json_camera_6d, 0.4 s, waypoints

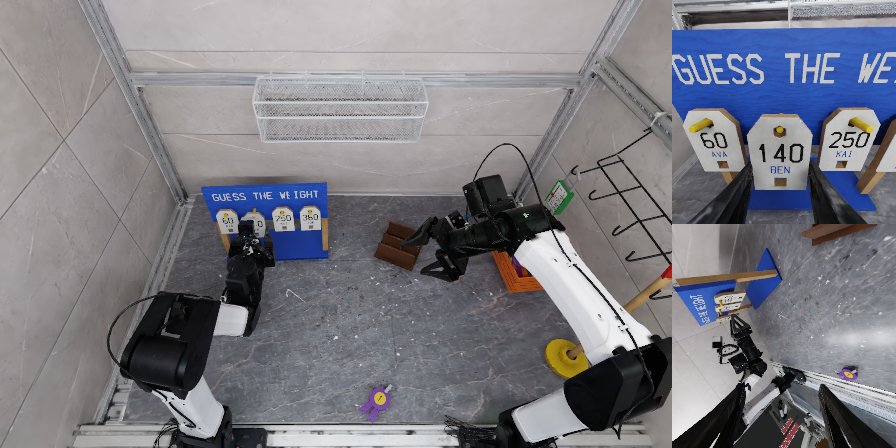R 170 68 753, -69 30 66, 58 77 26, 71. L -205 21 909, -6 -74 67, 100 -4 5, 51. Camera 891, 1 -64 -77
{"right": {"position": [0.170, 0.068, 0.753], "rotation": [0.431, -0.561, 0.707, 0.581, 0.772, 0.259], "gripper": 0.071}, "left": {"position": [-0.205, 0.021, 0.909], "rotation": [0.015, -0.671, -0.741, 0.998, -0.038, 0.054], "gripper": 0.051}}

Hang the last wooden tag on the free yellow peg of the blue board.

{"right": {"position": [0.135, 0.130, 0.765], "rotation": [0.507, -0.427, 0.748, 0.635, 0.773, 0.011], "gripper": 0.072}, "left": {"position": [-0.205, 0.017, 0.914], "rotation": [0.014, -0.670, -0.742, 0.998, -0.040, 0.056], "gripper": 0.009}}
